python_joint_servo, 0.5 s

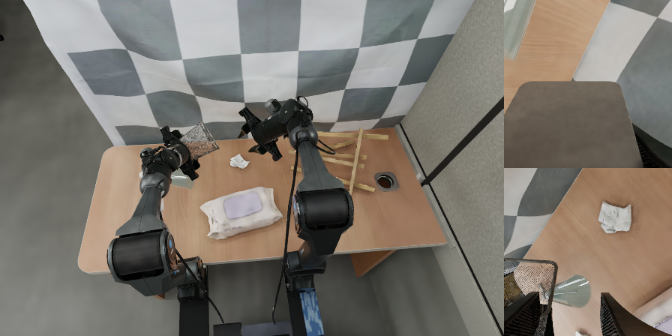R joints 1 90 -69 36 62 33, 336 -32 203, 28 54 -80, -61 -54 -58, 44. L joints 3 76 -44 -27 20 -86, 354 155 163, 71 -10 -70, 66 44 61, 74. Camera -186 -31 913, 52 -1 -85, -6 -100 -3
right.servo_j([0.024, 1.565, -1.209, 0.633, 1.082, 0.569])
right.gripper.move(0.044)
left.servo_j([0.058, 1.326, -0.760, -0.478, 0.350, -1.496])
left.gripper.move(0.074)

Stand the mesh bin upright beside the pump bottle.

right.servo_j([0.052, 1.658, -1.288, 0.684, 1.149, 0.659])
right.gripper.move(0.036)
left.servo_j([-0.019, 1.301, -0.768, -0.464, 0.397, -1.681])
left.gripper.move(0.068)
